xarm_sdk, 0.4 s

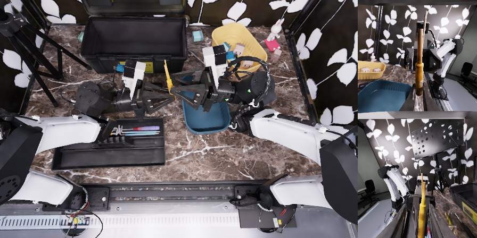R 253 -7 295, 2 98 19, 96 3 -26, 44. L 249 8 247, 4 -98 17, -95 1 31, 13. Camera 0 0 700, 38 -3 -93, -1 -100 3
right.set_servo_cartesian([253.3, -6.8, 294.9, -53.8, -70.9, -36.0])
right.set_gripper_position(393)
left.set_servo_cartesian([248.7, 7.8, 246.8, 62.0, -69.2, 29.0])
left.set_gripper_position(115)

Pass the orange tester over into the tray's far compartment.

right.set_servo_cartesian([258.4, -0.7, 307.0, -50.8, -70.5, -40.4])
right.set_gripper_position(401)
left.set_servo_cartesian([249.7, 5.2, 270.8, 51.5, -70.3, 40.2])
left.set_gripper_position(0)
